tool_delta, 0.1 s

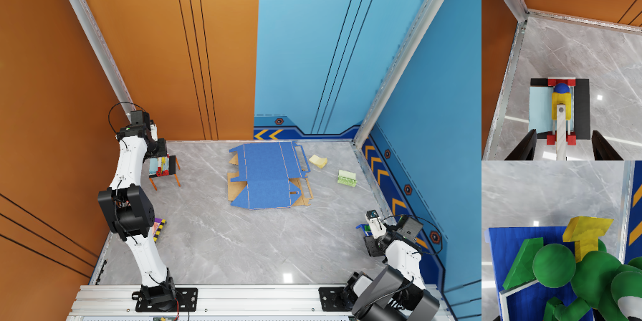R 499 843 314, 23 88 42, 95 -29 9, 60. L -349 672 621, -8 87 49, 99 0 17, 55. Camera 875, -1 76 65, 100 1 0

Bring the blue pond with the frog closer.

R509511500486503497496 L500500500500500500501
